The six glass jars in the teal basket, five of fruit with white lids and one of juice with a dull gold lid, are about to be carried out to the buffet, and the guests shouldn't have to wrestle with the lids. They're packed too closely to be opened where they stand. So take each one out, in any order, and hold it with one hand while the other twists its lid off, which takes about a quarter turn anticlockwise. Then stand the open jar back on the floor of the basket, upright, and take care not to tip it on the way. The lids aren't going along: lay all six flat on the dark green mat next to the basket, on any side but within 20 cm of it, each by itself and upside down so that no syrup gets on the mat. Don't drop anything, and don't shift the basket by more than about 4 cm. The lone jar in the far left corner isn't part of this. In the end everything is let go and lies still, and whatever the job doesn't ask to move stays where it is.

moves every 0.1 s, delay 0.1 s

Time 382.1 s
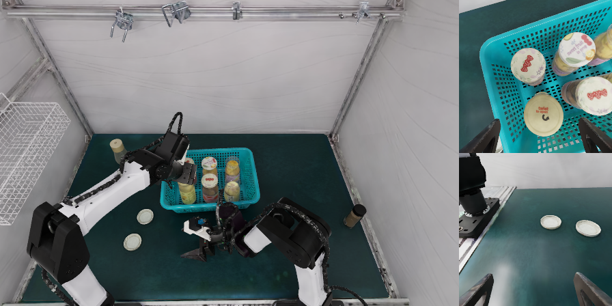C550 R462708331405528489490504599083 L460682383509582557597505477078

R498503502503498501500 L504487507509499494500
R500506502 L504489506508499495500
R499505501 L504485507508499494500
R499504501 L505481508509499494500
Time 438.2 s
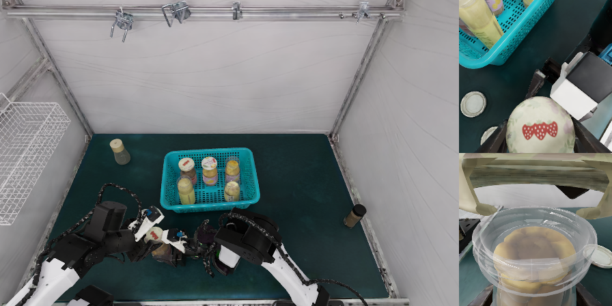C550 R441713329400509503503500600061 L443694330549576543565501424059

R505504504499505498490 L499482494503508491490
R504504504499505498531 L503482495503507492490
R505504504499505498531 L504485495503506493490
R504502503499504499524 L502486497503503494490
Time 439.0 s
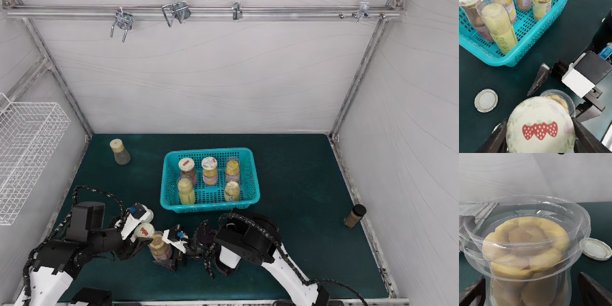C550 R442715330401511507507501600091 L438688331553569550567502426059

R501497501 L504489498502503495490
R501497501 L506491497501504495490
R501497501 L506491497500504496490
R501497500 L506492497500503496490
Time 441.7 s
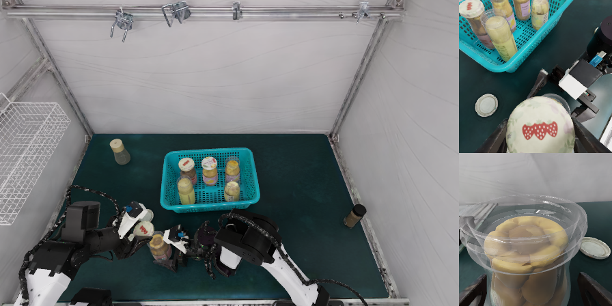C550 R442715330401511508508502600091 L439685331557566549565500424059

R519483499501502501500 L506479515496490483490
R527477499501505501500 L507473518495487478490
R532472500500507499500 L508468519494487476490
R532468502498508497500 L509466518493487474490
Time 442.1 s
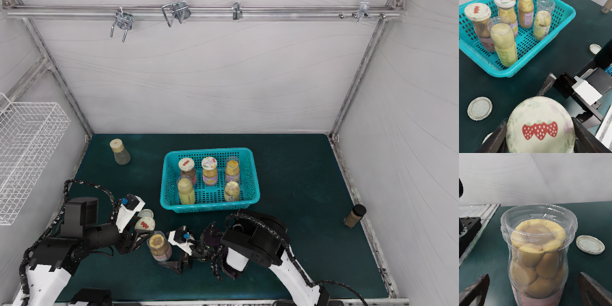C550 R450709327401512510510502599091 L441680334562560550571483432059

R526465505498507497500 L508466517492488475490
R521468506497506496500 L508468515492489476490
R515482506496505495500 L505473513494491480490
R510487507497504496500 L504476511495493482490
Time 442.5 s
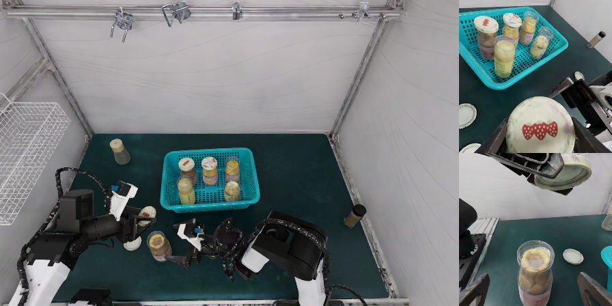C550 R457691327401506515515500599091 L444672338569550552572461442059

R507487510498503499500 L503477510495493484490
R505480512499502502500 L504475511495494484490
R503483511500501503500 L503479509497495487490
R501476513502501506500 L502479509496495486490
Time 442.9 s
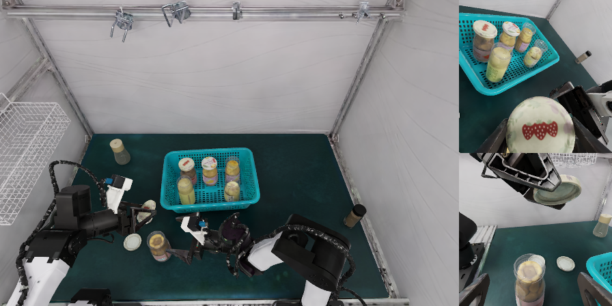C550 R459683329402502518518499598091 L445667340573544553568447449059

R499470514503500509500 L502478509495495485490
R499458518505501513500 L502475510495495484490
R498447519508500517500 L503472510494496483490
R498443518510500520500 L502472509493496482490
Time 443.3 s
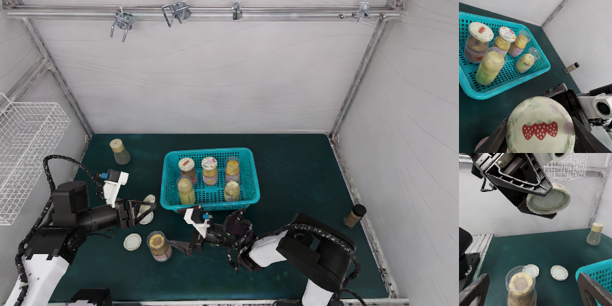C550 R459673334402490519520497598091 L446662342577537552561433458059

R499447517510500519500 L502473508493496483490
R492452522507502517500 L502470508492497481490
R484460530505505515500 L502468508490497479490
R470474529502505508500 L502466507490498479490
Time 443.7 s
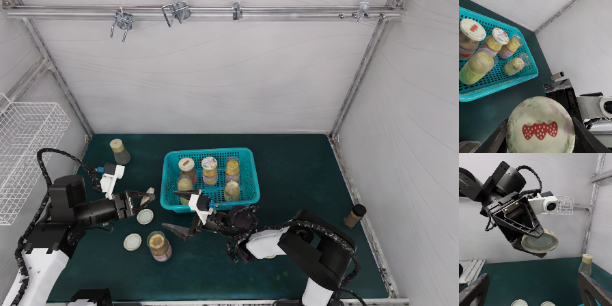C550 R457658339406471518521492597091 L446656344580530551551420468059

R462488525500505502500 L502468506490498481490
R464499519499504498500 L501473504492499484490
R464505515498503496500 L500480504495499489490
R468509514497503495500 L499485503497499493490
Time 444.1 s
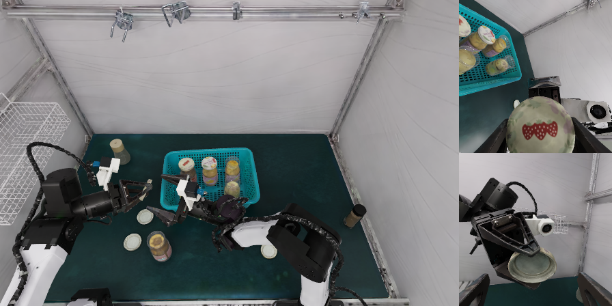C550 R447649344409464519524491597091 L447649345584522549536409478059

R473510513497503495500 L499489503499499496490
R479508510498502496500 L499492501
R483506509499502497500 L499495499
R488505507 L499497500
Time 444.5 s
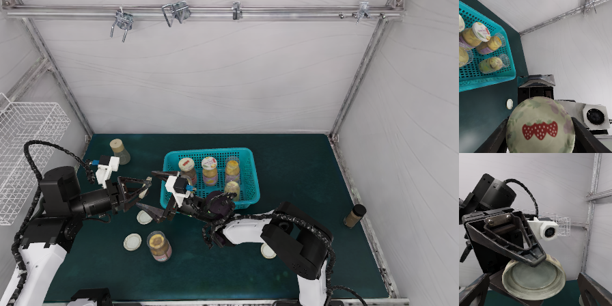C550 R444647344409464519524491597091 L448648345585521549534408480059

R491505506499502498500 L499497500
R494505504 L499497500
R496503503499501499500 L499498501
R498501502 L499498501
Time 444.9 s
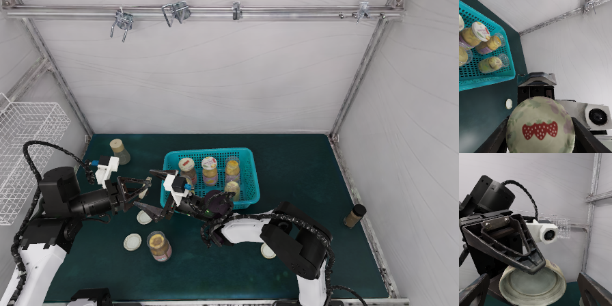C550 R443647344409463519524491597091 L448648344585521549534408480059

R499498501500501500500 L499498501
R499498501 L499498501
R499498501 L499498501
R499498501 L499499501
R499498501
R499498501 L499503501
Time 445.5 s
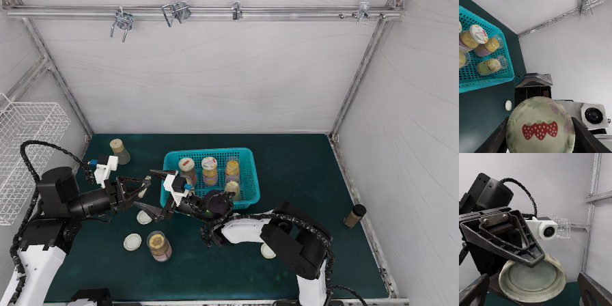C550 R443647344409463519524491597091 L448646344585519550534409477059

R499498501 L499504501
R499499501 L499503501
R499499502 L499502501
L499502501
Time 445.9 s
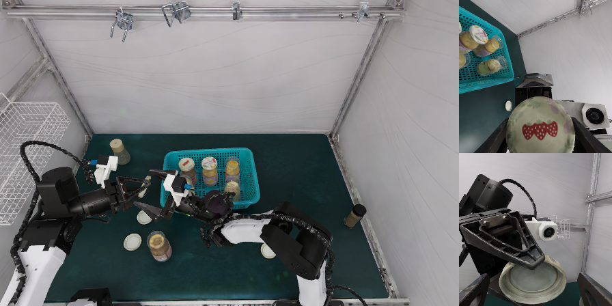C550 R443646345409463520525492597091 L448646344585519550534409478059

L499502501
L499502501
L499502501
L499502501
L499502501
L499502501
L499502501
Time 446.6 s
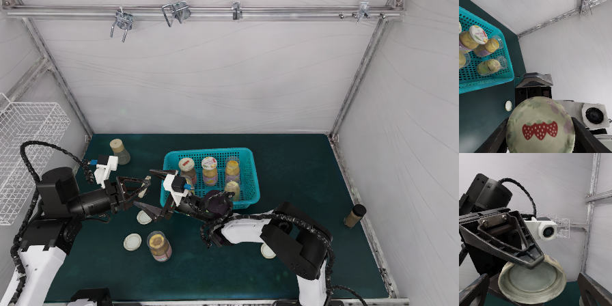C550 R443646345409463520525492597091 L447646344585519550534409478059

L499502501
L499502501
hold
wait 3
R500500500500500501460
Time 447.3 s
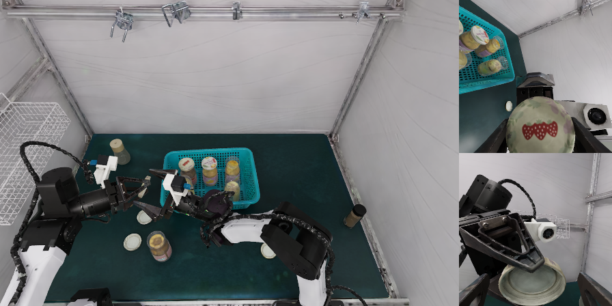C550 R443646345409463520525492597091 L447647345584519550534408478059

R500500500500500501460
R500500500500500500469
R500500500500500501484
R500500500499500501485
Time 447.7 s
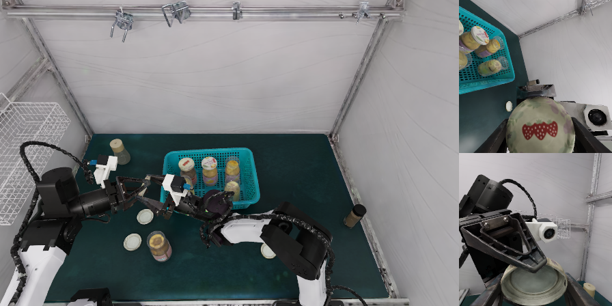C550 R443646344409463520524491597059 L447647345584519550534409478059

R500500500500500501485
L500501500500500501519
L500501500500500501519
L500501500500500501515
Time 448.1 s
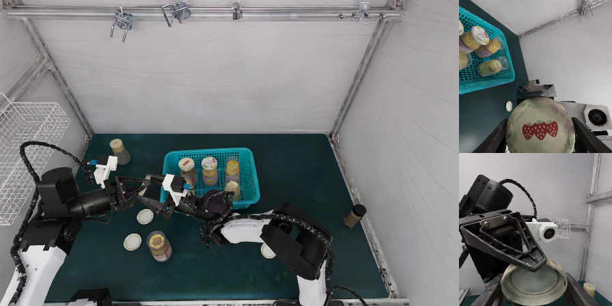C550 R443646344409463520524491597059 L447647345584520550534409478076

hold
hold
hold
R513495494501499503490 L497501498499501501512
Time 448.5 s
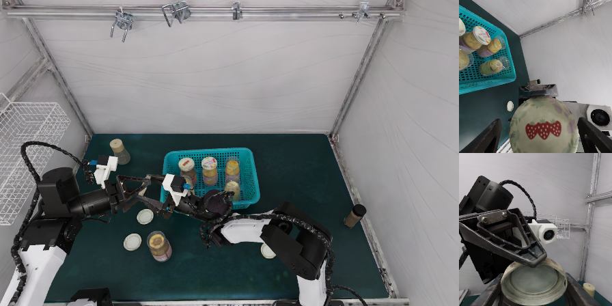C550 R443646345409463520525491597059 L447647345584520550535409478076

R526490487502497505490 L493502496498502503512
R527491485502497505490 L493502496498503503507
R534500488499498501490 L498508494500502507500
R538505492496499498490 L502519493501500511500
